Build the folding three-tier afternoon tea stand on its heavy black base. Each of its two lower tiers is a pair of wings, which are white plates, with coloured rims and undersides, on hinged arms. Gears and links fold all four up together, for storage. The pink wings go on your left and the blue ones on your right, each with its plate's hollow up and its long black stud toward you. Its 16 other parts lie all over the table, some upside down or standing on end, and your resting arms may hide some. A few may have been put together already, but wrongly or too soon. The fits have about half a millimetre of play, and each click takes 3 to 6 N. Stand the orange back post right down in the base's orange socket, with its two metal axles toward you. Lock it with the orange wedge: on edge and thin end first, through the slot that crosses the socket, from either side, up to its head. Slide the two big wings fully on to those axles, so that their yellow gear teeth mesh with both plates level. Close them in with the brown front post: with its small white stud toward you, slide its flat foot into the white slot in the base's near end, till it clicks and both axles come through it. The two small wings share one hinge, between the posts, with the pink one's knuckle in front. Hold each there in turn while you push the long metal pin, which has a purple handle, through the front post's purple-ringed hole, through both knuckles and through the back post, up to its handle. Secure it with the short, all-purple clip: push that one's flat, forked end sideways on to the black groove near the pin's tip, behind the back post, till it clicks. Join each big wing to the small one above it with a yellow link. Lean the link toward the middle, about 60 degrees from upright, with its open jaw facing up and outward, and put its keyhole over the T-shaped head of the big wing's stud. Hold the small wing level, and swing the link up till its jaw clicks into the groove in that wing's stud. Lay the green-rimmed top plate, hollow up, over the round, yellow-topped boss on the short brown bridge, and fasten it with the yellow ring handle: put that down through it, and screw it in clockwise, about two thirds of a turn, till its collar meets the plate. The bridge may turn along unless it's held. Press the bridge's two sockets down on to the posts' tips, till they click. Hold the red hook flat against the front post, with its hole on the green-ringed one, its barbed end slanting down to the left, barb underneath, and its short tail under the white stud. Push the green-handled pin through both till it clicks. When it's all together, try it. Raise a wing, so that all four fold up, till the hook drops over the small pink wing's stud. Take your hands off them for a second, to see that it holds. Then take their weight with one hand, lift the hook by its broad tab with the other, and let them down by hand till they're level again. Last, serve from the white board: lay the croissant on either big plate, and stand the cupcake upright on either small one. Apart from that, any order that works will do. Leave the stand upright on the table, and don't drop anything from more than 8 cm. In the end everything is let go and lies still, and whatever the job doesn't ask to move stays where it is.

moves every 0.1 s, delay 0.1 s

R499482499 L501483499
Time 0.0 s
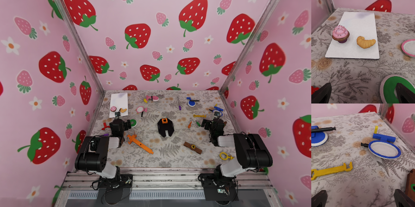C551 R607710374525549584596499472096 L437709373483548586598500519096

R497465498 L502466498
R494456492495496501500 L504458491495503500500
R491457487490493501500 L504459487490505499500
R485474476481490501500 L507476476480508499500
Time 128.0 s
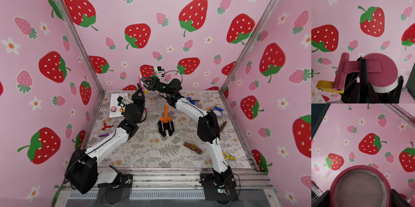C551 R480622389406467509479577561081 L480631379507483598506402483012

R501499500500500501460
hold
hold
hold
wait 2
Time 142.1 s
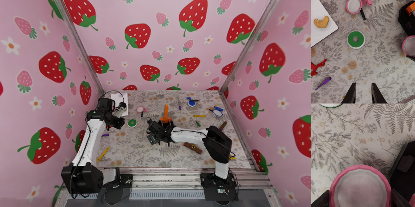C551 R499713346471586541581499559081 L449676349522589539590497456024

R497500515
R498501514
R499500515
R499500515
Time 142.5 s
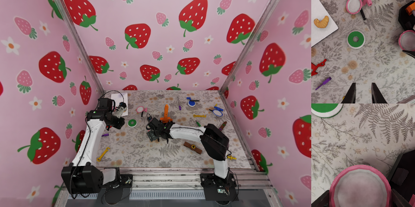C551 R497713352470586542581500559081 L449676349522589539590497456024

R499500516
R499500516
R499500515
R499500510
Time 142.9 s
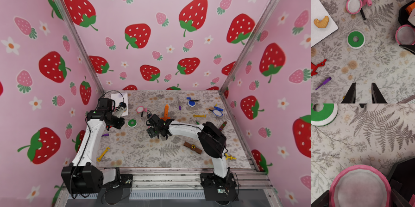C551 R497713357470586541581500559081 L449676349522589539590497456024

R499500508
R499500507
R499500508
R499500506
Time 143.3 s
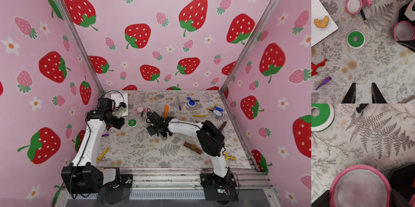C551 R497713361470586541581499559081 L449676349522589539590497456024

R499501506
R499500506
R499500506
R499500503
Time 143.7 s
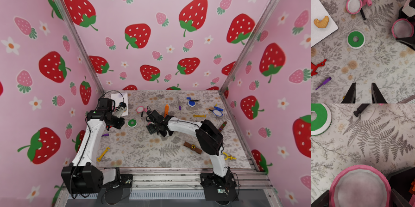C551 R496713363470586541581499559081 L449676349522589539590497456024

hold
hold
hold
R500501499499499500515
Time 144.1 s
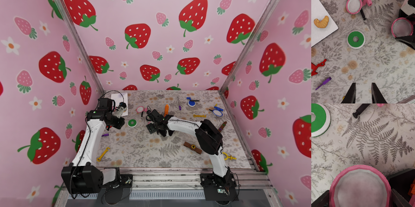C551 R496713364470586541581499559081 L449676349522589539590497456024

R500501499499499500515
R500501499500500500514
R500502498
R500503497
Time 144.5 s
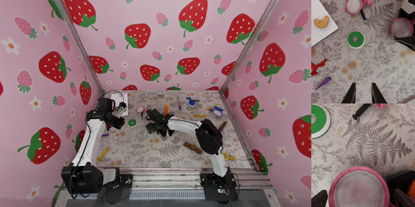C551 R496712365470586541580499559095 L449676349522589539590497456024

R500503497
R500503497
R500502497
R503494492
R506486488
R511478483
R516469479500502500500
R521462479501504501500
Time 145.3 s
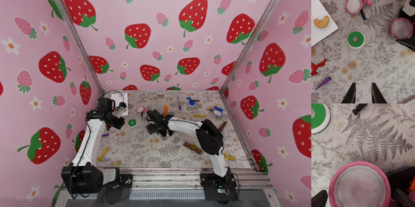C551 R498712362471587540580499560095 L449676349522589539590497456024

R525462480501506501500
R533467481500509500500
R540471482500511499500
R532479486500509498500
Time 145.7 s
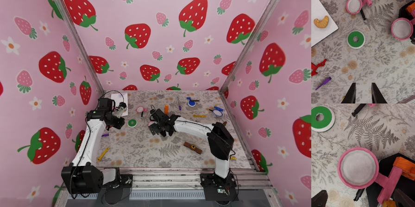C551 R504702357471586542583501556095 L449676349522589539590497456024

R536480489500510498500
R540481491500512499500
R549481489499513498500
R553480494500515499500
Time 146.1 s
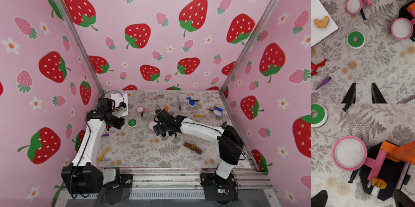C551 R512697353475587543587501549095 L449676349522589539590497456024

R554481498500515499500
R555486499500515499500
R556492500499515498500
R555494502499515498500
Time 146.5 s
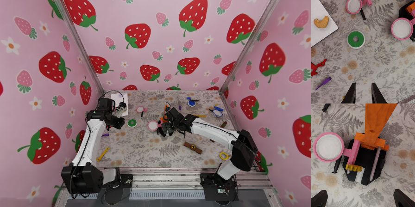C551 R527692354480587546593502537095 L449676349522589539590497456024

R554495503499515499500
R539495501500510499500
R538496501500510499500
R540497502500510499500
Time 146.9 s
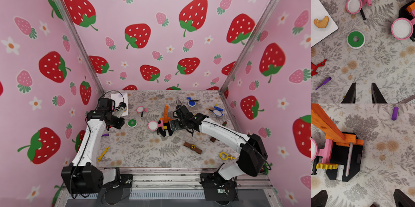C551 R541691356486587547597502524095 L449676349522589539590497456024

R547498503500512499500
R538497502500509499500
R535496501500508499500
R537498502499508500500
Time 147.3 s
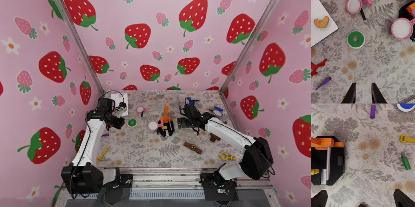C551 R553691359492587549599502512095 L449676349522589539590497456024

R544500502499510499500
R535499501499507499500
R532498500499506500500
R534498501499506500500
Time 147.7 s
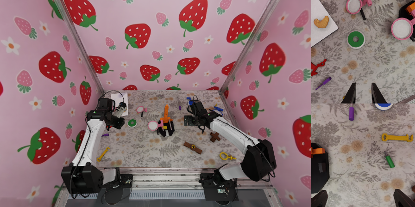C551 R565692362498587549600502501095 L449676349522589539590497456024

R543499502499509500500
R533498499500506500500
R530499500500506500500
R531499502500506500500
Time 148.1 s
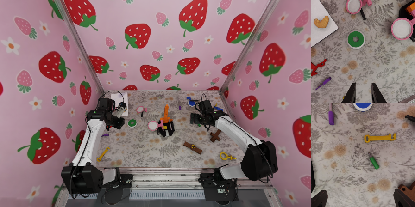C551 R576692364503588548599502490095 L449676349522589539590497456024

R539499506500508500500
R531498504500506500500
R528500507500505500500
R529502510500506501500
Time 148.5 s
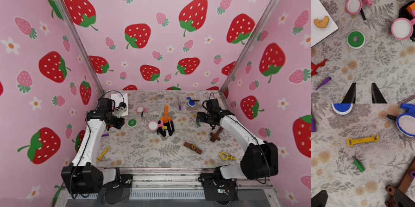C551 R588693366508588547598502480095 L449676349522589539590497456024

R536503514500508501500
R528499513502506500500
R525497517503505500500
R526499520503505500500
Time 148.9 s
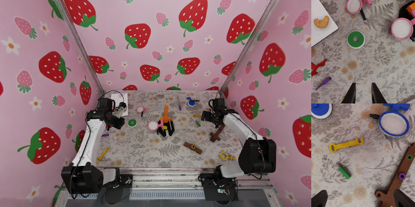C551 R599696368511589543596502471095 L449676349522589539590497456024

R534503524502507500500
R527501518502506500500
R524502519503505500500
R524503523503505500500
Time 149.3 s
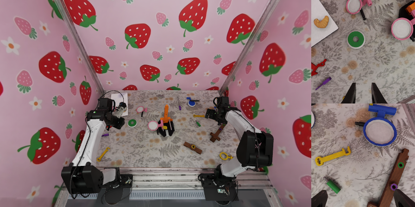C551 R608699373515590542593502462095 L449676349522589539590497456024

R530507529503506500500
R525504522503505499500
R522506522503505499500
R519506524503504499500
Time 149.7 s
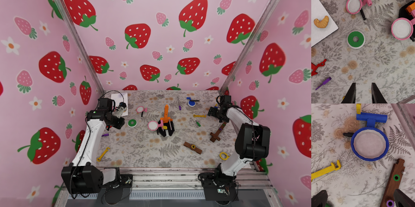C551 R616703379517590540590503456095 L449676349522589539590497456024

R521508528503505500500
R522508524502505500500
R518505519502505500500
R513502517503503499500
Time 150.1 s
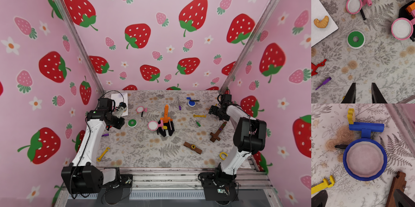C551 R622708386519590540588503453095 L449676349522589539590497456024

R510501515503503499500
R509501512502503500500
R510500511502503500500
R510499510502503499500
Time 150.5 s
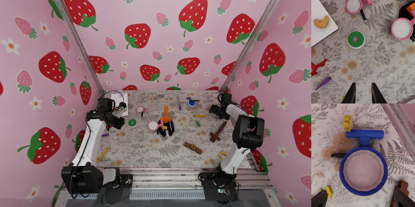C551 R624710390519590540587503451095 L449676349522589539590497456024

R509500509502503499500
R508501510502503500500
R508500508501503500500
R507498506
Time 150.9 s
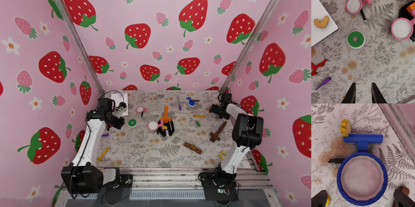C551 R626712392520590540586503450095 L449676349522589539590497456024

R505496504
R503496503
R503496503
R503496502
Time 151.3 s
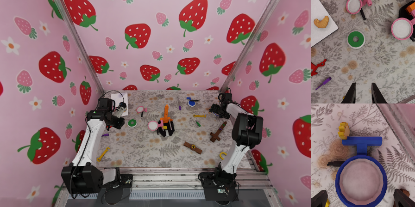C551 R626712393520589540586504449095 L449676349522589539590497456024

R503497501
R502499499
R502500499
hold
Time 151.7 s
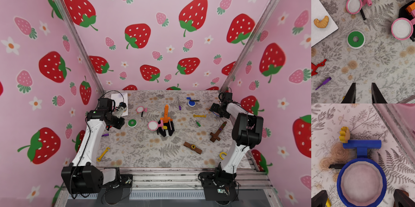C551 R627711393520589541586504448095 L449676349522589539590497456024

hold
R500501498
R500501498
hold
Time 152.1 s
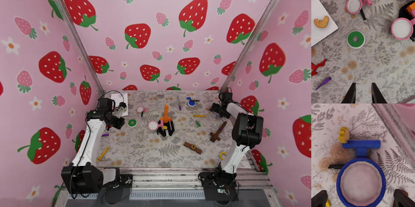C551 R627711393521589541585504448095 L449676349522590539590497456024

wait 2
R501506502
R502510504
R502511505
R503509507
R503505509503500499500
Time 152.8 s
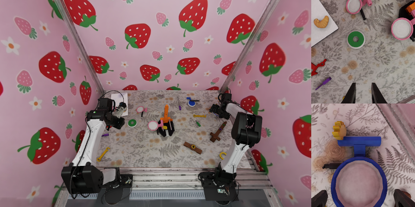C551 R627714393520590538585503448095 L449676349522590539590497456024

R504503510504499499500
R504504510504499499500
R503505510503499499500
R502505509
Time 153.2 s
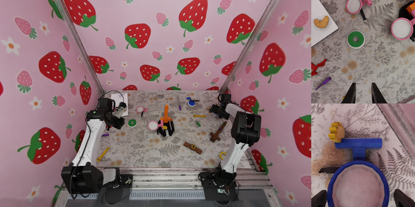C551 R628717394521590539585503447095 L449676349522590539590497456024

R501503508
R501499507503499499500
R501496507503499499500
R501496507503499499500
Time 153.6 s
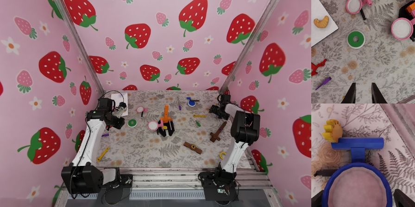C551 R629719394521590538585503447095 L449676349522590539590497456024

R501496506503499499500
R501496506503499499500
R500497505
R500498504
